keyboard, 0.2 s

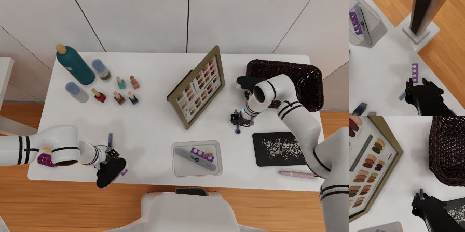R 239 838 238, 0 100 0, 99 0 -13, 22. L -264 792 77, 0 100 0, -69 0 -73, 42. Camera 850, -3 95 31, 100 3 0

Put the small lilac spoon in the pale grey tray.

R> f3 x11
